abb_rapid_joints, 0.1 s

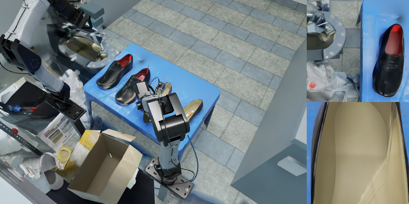R joints 55 98 45 -10 28 45, 267 -66 26, 61 6 -79, 7 -100 -2, 70. L joints 13 76 99 -84 7 10, 275 353 318, 49 -1 -87, 1 -100 2, 92. Camera -226 -368 943, 45 29 -84, 57 -82 2
T_ROB_R: MoveAbsJ [54.9,98.4,45.3,-10.5,27.6,44.6], vmax, fine, tool0;
T_ROB_R: g_MoveTo 70.5;
T_ROB_L: MoveAbsJ [12.6,76.4,98.8,-83.8,6.9,10.5], vmax, fine, tool0;
T_ROB_L: g_MoveTo 92.2;

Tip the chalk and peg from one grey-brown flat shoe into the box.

T_ROB_R: MoveAbsJ [54.4,100.1,45.3,-8.4,30.3,44.2], vmax, fine, tool0;
T_ROB_R: g_MoveTo 30.7;
